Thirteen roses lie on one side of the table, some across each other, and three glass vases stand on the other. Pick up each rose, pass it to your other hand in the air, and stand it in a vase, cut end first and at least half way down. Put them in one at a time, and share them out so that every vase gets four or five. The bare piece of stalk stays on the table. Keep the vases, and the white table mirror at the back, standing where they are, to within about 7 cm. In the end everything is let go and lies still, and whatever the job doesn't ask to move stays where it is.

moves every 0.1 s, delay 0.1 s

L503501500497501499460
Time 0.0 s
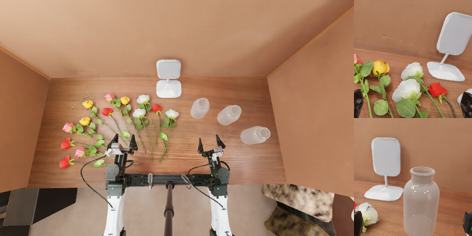C577 R546697272480500598598502520091 L439701276510505599598484491092

L507502500495503499460
L516502500489506497465
L524497499486509496482
L533491498481511495492
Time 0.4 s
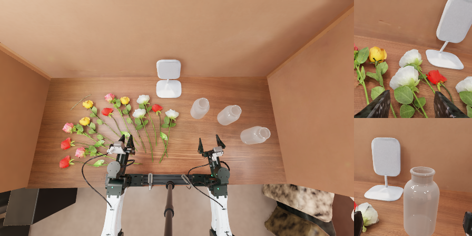C577 R546697272480500598598502520091 L442707276515518597598482488039

L537489498477512495500
L542491497473512497500
L544493497472511499500
L548495496471511502500
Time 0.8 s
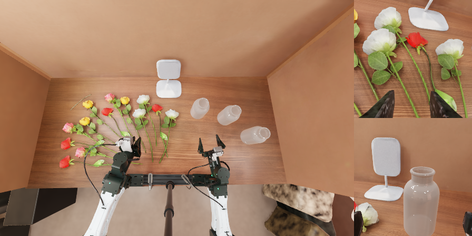C577 R546697272480500598598502520091 L456711272530550581595475480035

L548497496472509505500
L550500494473509508500
L551503492474508511500
L550505489477507514500
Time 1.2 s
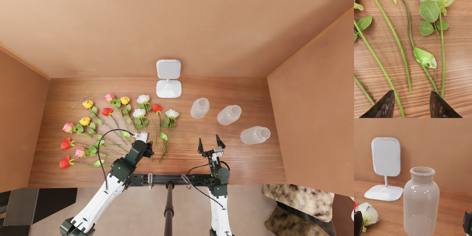C577 R546697272480500598598502520091 L472717265532582548594478475035

L549508487480507516500
L542506489486505515500
L536505491490504513500
L526501496495502509500
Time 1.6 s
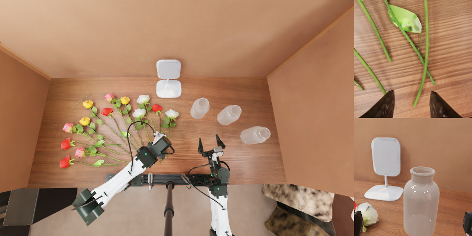C577 R546697272480500598598502520091 L485723257515597519595491469035

L519498500499501505500
L512495504
L509494505
L507493506503500500500
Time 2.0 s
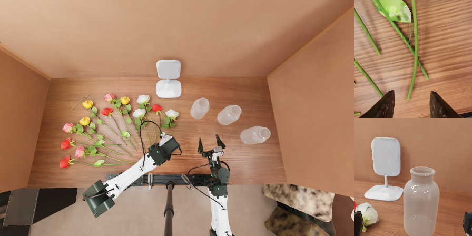C577 R546697272480500598598502520091 L489725254509599513595496468035

L507493506503500500500
L507493506503500500500
L506493506503500500500
L505495504
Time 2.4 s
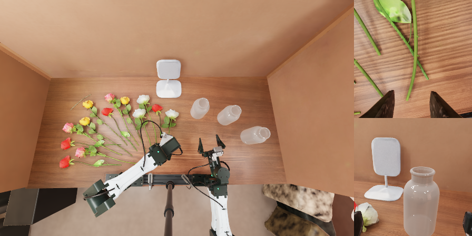C577 R546697272480500598598502520091 L490725255508599514595496468035

L502497502
hold
hold
hold
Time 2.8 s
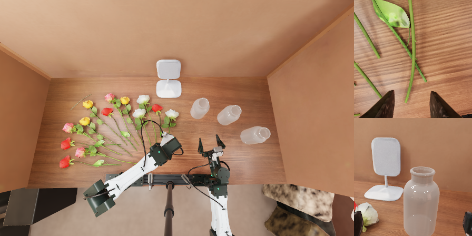C577 R546697272480500598598502520091 L491724256509598516595497468035

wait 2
L501504501
L501508502
L501518503500501500500
L501526504
L496539502
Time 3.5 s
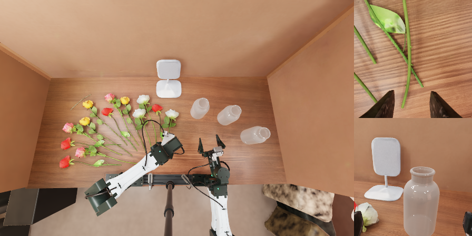C577 R546697272480500598598502520091 L493725257511598518595495468035

L492548500497501503500
L490548500497501504500
L489545499497502504500
L489536498497502503500
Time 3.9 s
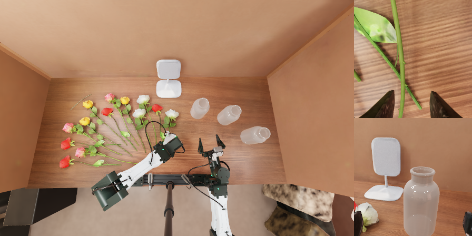C577 R546697272480500598598502520091 L495738259512598518594495467035

L488530498497501503500
L488523498498501503500
L488519498498500502500
L488514497498500502500
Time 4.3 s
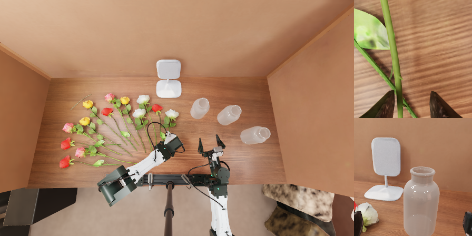C577 R546697272480500598598502520091 L495745260511598518594496466035

L488511497498500502500
L488510497498500502500
L488510496498500502500
L488510496497500502500
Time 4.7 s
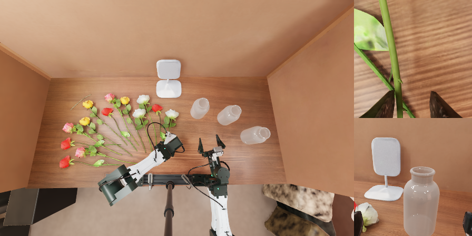C577 R546697272480500598598502520091 L495746260511598518594495466035

L488509497497500502500
L491507497
L496504497
L499502498499501500465
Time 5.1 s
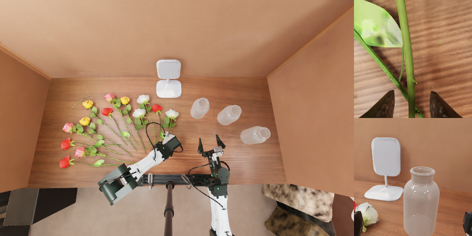C577 R546697272480500598598502520091 L492748260509598517594497466035

L501501499499500500465
L501500499499500500490
hold
hold
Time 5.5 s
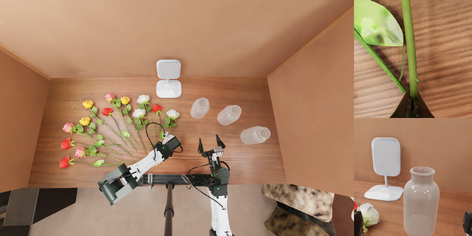C577 R546697272480500598598502520091 L492748259509598516594497466005

hold
L500498500
L500497500
L502489501
L502481501
L505469505502500497496
L508459508504500494496
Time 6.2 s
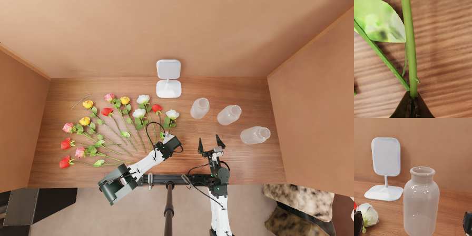C577 R546697272480500598598502520091 L491747259506599514594499466005

L516450519509501487496
L524445529513502480496
R499498500500499500460 L527446540518504475496
R498496500500499500460 L529448546521506472496
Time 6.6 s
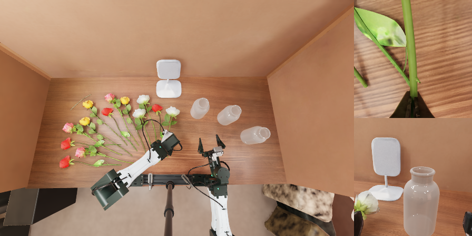C577 R546697272480500598598502520081 L493737263516597519594491466005

R493485498499496501480 L524448547525509472496
R488474497498494501500 L517449544527510473496
R478452495498489502500 L507448537529511477496
R471432494499485503500 L502445532531511480496
